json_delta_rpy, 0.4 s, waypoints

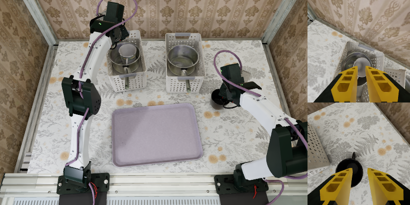R 344 -296 118, 50 -28 -82, -49 -87 0, 33. L 583 194 210, 66 8 -75, 41 -87 27, 16. Camera -161 28 956, 48 0 -88, 0 -100 0

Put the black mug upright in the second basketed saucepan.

{"right": {"position": {"x": -7.8, "y": -4.6, "z": 3.4}, "rotation": {"roll": 0.5, "pitch": -4.1, "yaw": 4.6}, "grip": 0.36}, "left": {"rotation": {"roll": 0.0, "pitch": 0.1, "yaw": -0.1}}}
